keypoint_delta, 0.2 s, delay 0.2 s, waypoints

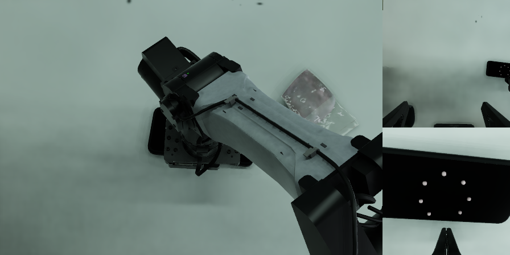R 17 755 212, 1 100 -4, 100 -2 -4, 3. L -274 482 233, 2 89 45, 100 0 -3, 95. Camera 790, 0 94 33, 100 0 0

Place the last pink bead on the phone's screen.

R499503513503499505494500506 L500500500
